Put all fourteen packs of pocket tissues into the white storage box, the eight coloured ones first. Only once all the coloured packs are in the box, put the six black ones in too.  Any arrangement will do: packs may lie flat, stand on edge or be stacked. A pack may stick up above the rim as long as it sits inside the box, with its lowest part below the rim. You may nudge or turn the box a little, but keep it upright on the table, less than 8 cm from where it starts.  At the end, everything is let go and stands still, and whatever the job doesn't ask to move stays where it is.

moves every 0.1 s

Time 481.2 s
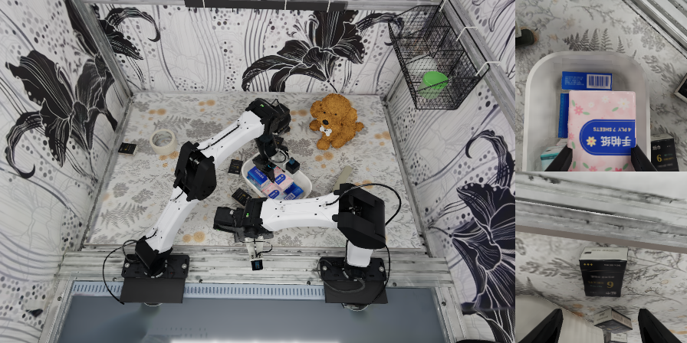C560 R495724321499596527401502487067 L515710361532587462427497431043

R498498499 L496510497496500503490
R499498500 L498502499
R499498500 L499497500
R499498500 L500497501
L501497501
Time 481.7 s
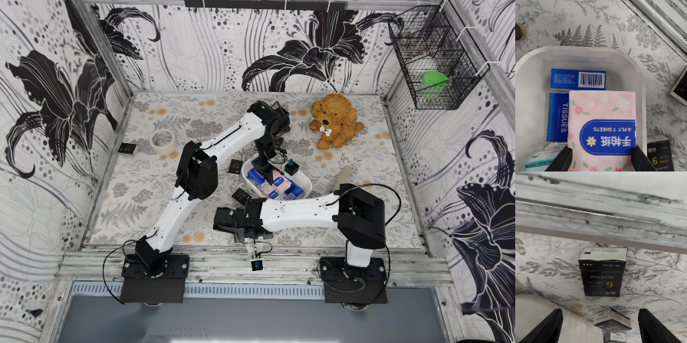C560 R494724321498596527401502487067 L514712360529587459427493432043

L501497501
L501497501
L502497501
L501498501
L501498501
L501498501
L501498501
R500508499499501500500 L500508500
R500516499 L498519500
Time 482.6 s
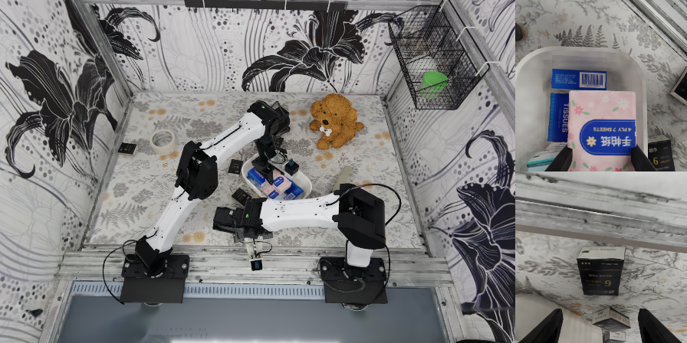C560 R494724321498596527401502487067 L514713360529586459427492432043

R500526498498503500500 L496533499
R502536498498503500500 L497537501503501498490
R503535497498503499500 L501526505505501496490
R501528498498503501500 L505514509507500494490
R498517499499502502500 L507501510507500494490
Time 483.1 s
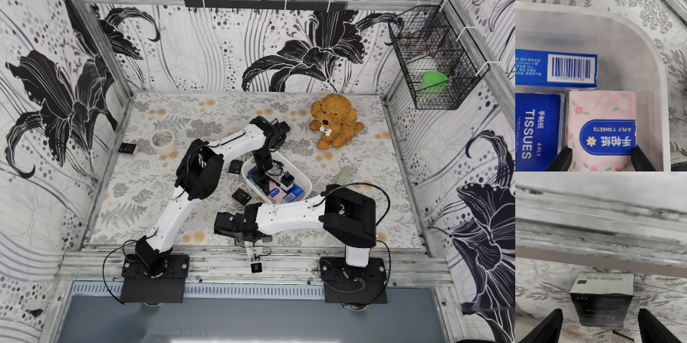C560 R494733321500596527401503488067 L511728358527586456427488432043

R499511498499502502500 L504496507506500495490
R501509498 L503494506505500497490
R503509498 L501493505504500497490
R504509498 L501493504504500498490
R505509497 L500493504504500498490
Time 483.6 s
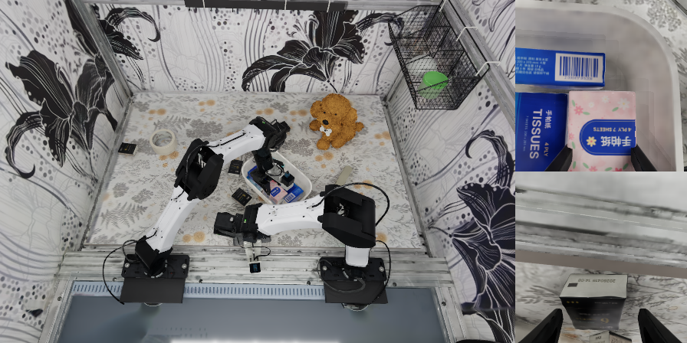C560 R494734321498596527401501488067 L512728359529586458427491432043

R504508497 L500493503503500498490
R502505498 L499495502
R500502499 L499497501
hold
L499501499
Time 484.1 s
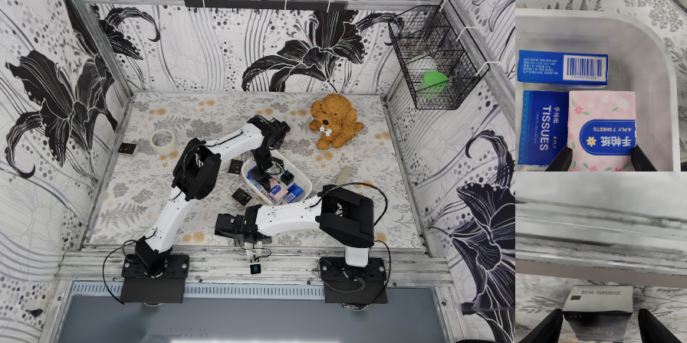C560 R494735321499596526401502489067 L513727360531586460427494432043

L499502499
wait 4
L500501500500500501514
L500500500500500501514
L500500500500500501511
hold
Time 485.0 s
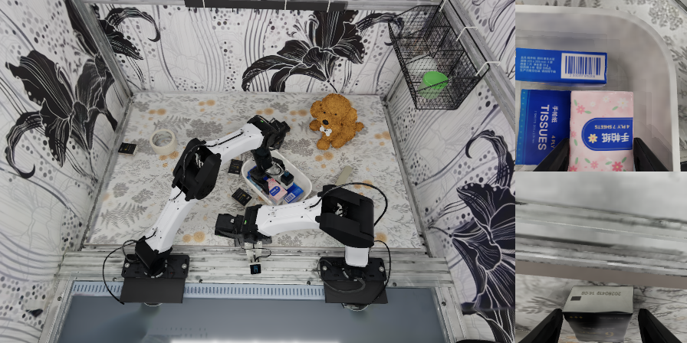C560 R494736321499597526401502489067 L512727360530587460427494432056

hold
hold
hold
hold
R500499500500500500465 L501491500
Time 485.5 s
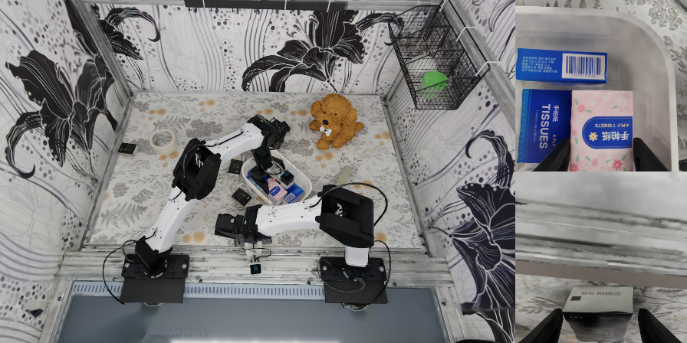C560 R494736321499597526401502489059 L512726360530587460427494432056

R500499500500500500465 L500482499
R500499500500500500481 L498467499
R500499500500500500494 L495457498
R501488501500500500494 L479461502497496503500
R501477502500501500494 L462471505496493506500
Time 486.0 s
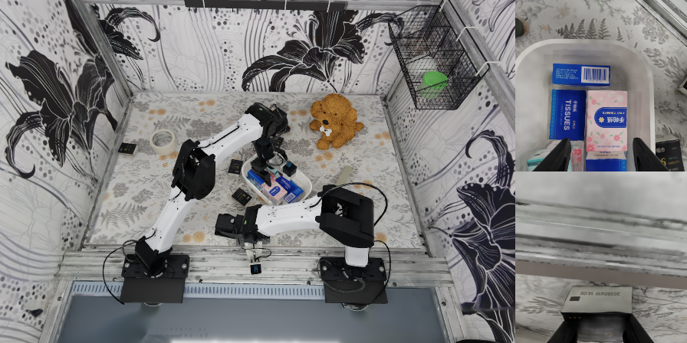C560 R495735321500597526401503489038 L512713362531587462428496431056

R504460508499504501504 L436487512496489510500
R504443514500507504500 L421495518498487511500
R511439525497525508500 L414499520503488512500
R520443532494542509500 L415500523507491513500
R528459536490560508500 L418501524510493513500
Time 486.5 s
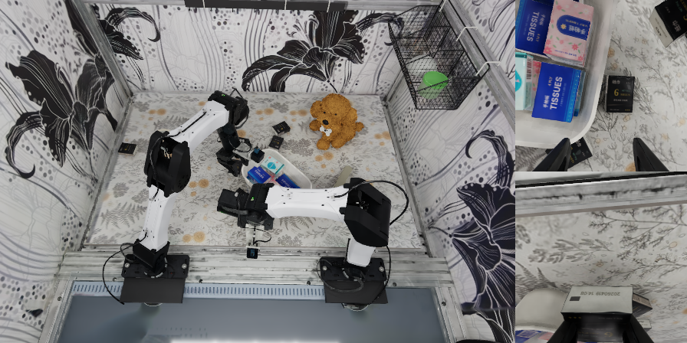C560 R498718330500597523401496516038 L481710370525591467444486419056

R530470534488570508500 L420502526513495513500
R530479532488576507500 L417505526513495514500
R528485532488579506500 L416505527514494515500
R526492533489580504500 L416505528515494515500
R526498533489581501500 L416505529515493515500
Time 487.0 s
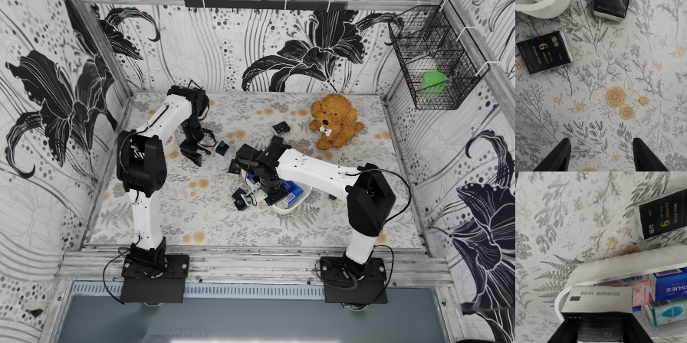C560 R510711346507599508457496590038 L449711380512598482456489411056

R526501533491582498500 L416504529516493515500
R525501535492582496500 L416504530516492515505
R525502537494580494500 L416504529516491514508
R527504539495577492500 L416503530516491514505
R524504533497559493500 L416503530516491513500
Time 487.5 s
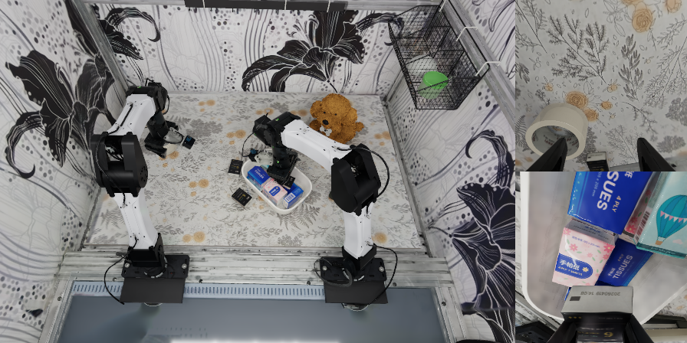C560 R521714363512599491551502586038 L415712390498600500472500404063

R519503526498541494500 L416502531517490513500
R511500512499523497500 L417503531515490511500
R503498504499512499500 L417504532514489509500
R500498500499506499500 L423507531511489506500
R499498501500503500500 L430513531508490504500
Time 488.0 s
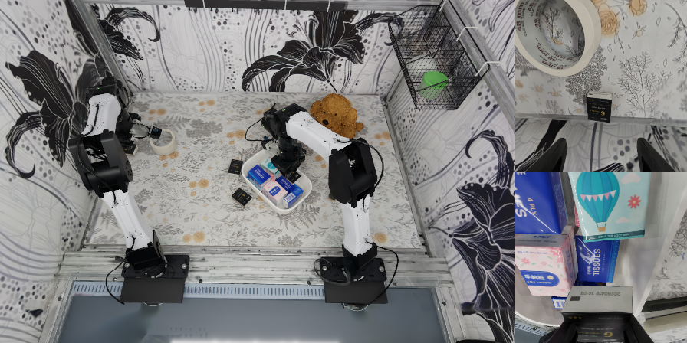C560 R526714368513598486572500569038 L383710400486598516489515402063

R498498502 L452527523504493502500
R498498503 L471538516502496501500
R498498503 L487541510
R499500502 L494541508
L497533506
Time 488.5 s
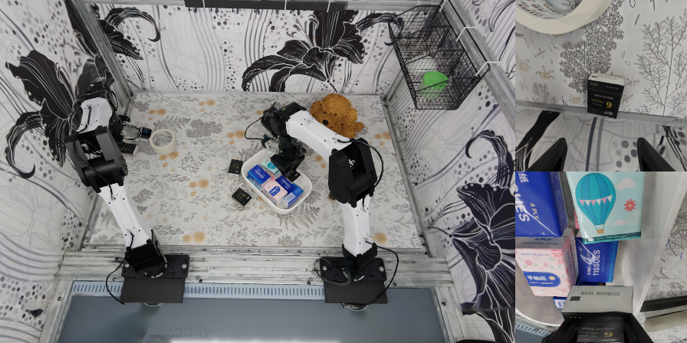C560 R525714368513598487573500569038 L373719403484597517495517402063

L497525506
L497518505
L498516503
L498516502
L499516501
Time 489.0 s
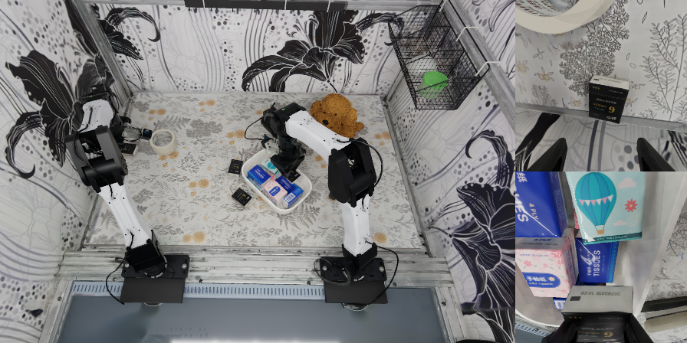C560 R525714368513598486573500568038 L373721404484597519495518402063

L499515501
L500511500
L500505500
hold
L499498501
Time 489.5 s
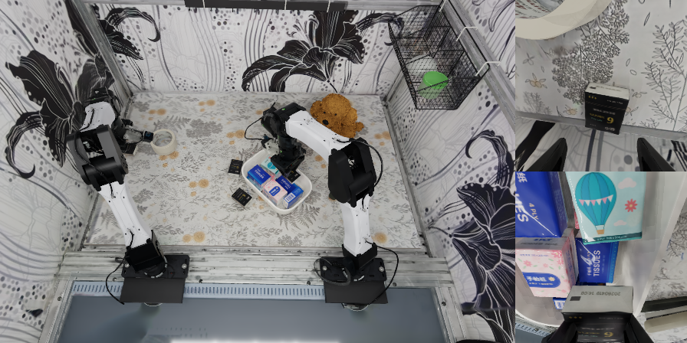C560 R525714368513598486573500568038 L373724405484597518495517402063

hold
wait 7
R500508501500500499500 L501503500497500498500
R500517502500500498500 L503509501494500496500
R500529503500500497500 L505514502488499492500
R501538504500499496500 L509520500482497489500
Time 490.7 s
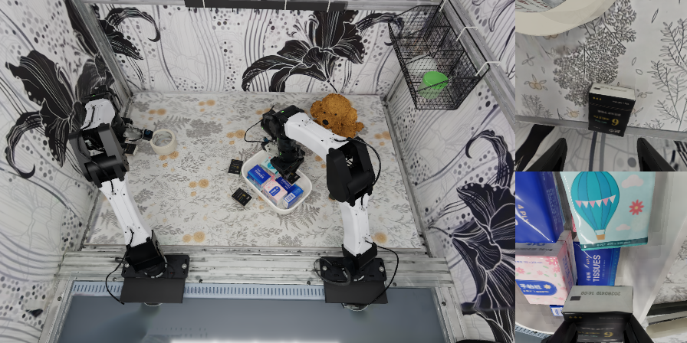C560 R526719368514598484573500568038 L372726407486598513495512401063

R500534505501499497500 L511523496482497488500
R498526506 L514525489483497488500
R498514506504500499500 L515523484487497491500
R498507505504500500500 L512518487492498494500
R499505504 L510511492496498496500
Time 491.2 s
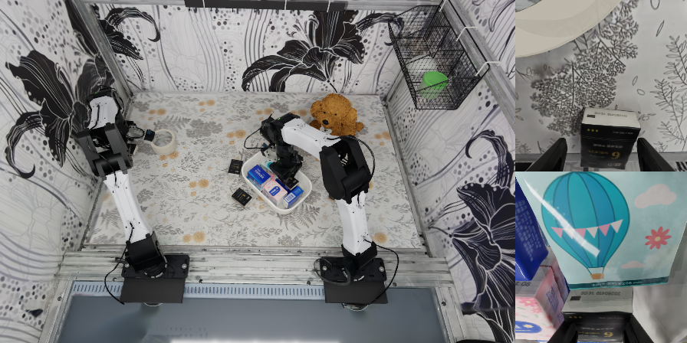C560 R525726368515598484573500568038 L373734407493600498497498400063

R500503502 L508508494497498496500
R500503502 L507506496498498497500
R501502501 L507505496498498497500
L507505496498498497500
L507505496498498497500
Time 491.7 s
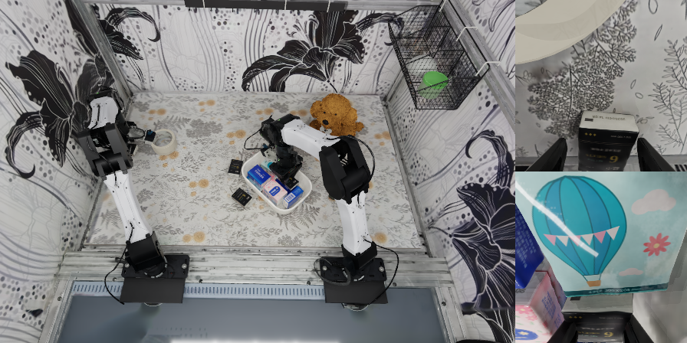C560 R526727369516598485573499568038 L373734406494600498498498400063

L507505496498499497500
L505505496498499497500
L503505496
L502503497
L500501498
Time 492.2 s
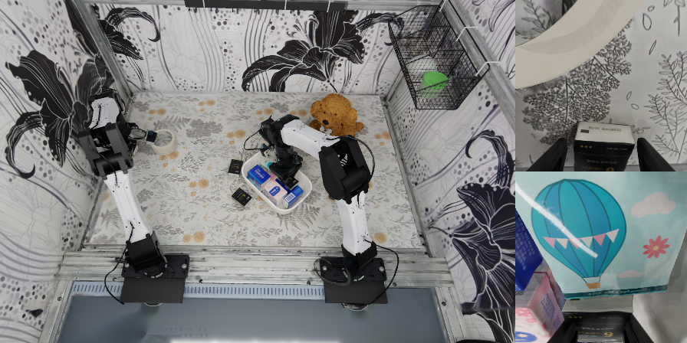C560 R526727369516598486573498569038 L375736405497600496499496400063

hold
hold
hold
R500499500500499500516 L499500501501501501468
R500499500500500500516 L500500501501501501468
R500499500500500500510 L499499501501501501483
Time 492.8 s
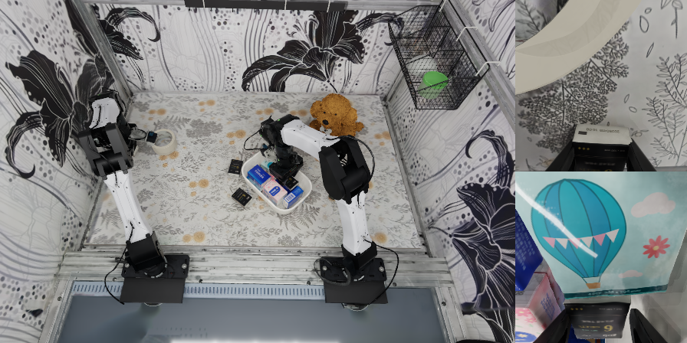C560 R526727369516598486573498569052 L375736405497600495499495400042

L498498501501500501489
L498497501501500501489
L499497502501500501489
L499497502
L499497501
R500488500 L499487501
R500477500 L500476501
R499457506 L510454498501503501490
R498441511503501501500 L519434496501504501490
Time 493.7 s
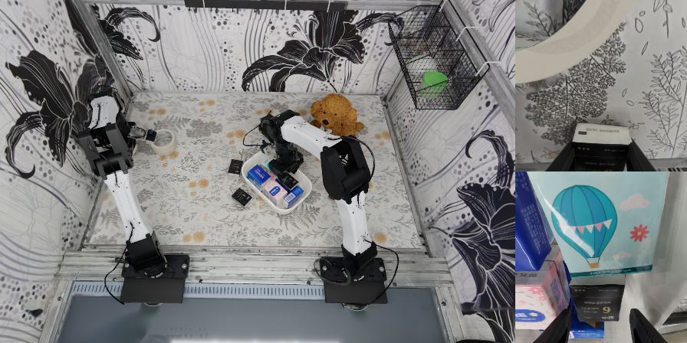C560 R524720371515598487573498568053 L376732405497600495498495400042

R499445525505504503500 L537427490501507500490
R504460533506506503500 L552424486501509501490
R505487548508510505500 L567436478501510500490
R505512563511512507500 L576452473500510500490
R502531575515513511507 L580472471499510499490
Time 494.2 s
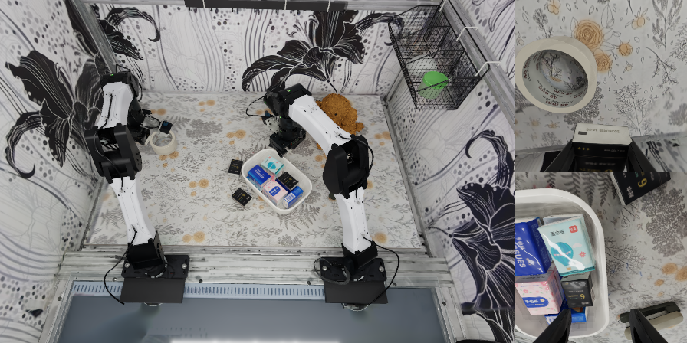C560 R524708387506600500579495561054 L400711400496600496483496402042

R495536587520514516507 L580482475501510499490
R489534596525513521524 L579490478502510499490
R486533601528512524520 L579493482505511499490
R484532598525509523514 L580494485506511498490
R483531595522507521500 L580495486506512498490
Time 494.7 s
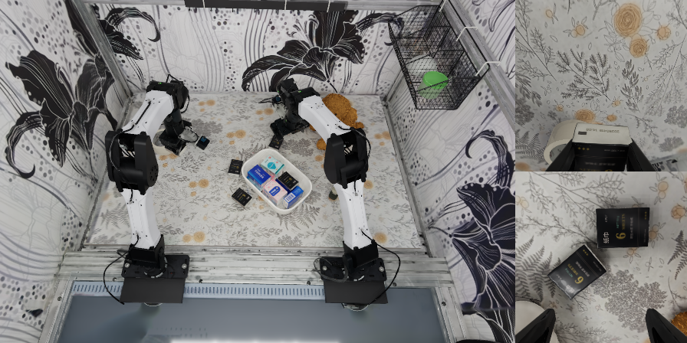C560 R524721418490596525588497547081 L433710388494600494462493408042

R484522575516504516500 L580495486506512498490
R486511554511502511500 L580496485505512497490
R490499532508501508500 L580496483505511497490
R493494520506500506500 L580496483504511497490
R496499512503500505500 L581497484504510497490
